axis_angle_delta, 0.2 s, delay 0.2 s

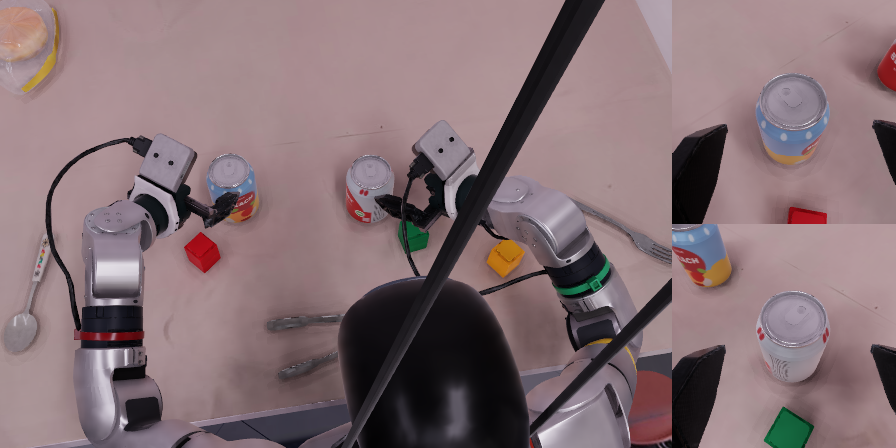R 374 -93 124, 68 52 -52, 61 -79 -1, 84. L 417 155 127, 64 -58 -51, -66 -75 2, 84. Camera -105 94 906, 48 -10 -87, -20 -98 0

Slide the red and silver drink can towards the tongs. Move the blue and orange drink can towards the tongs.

right position: 2.1 1.7 -3.0; rotation: -0.02 -0.15 0.99 0.3
left position: 2.0 -1.6 -3.2; rotation: 0.40 -0.51 -0.76 0.1
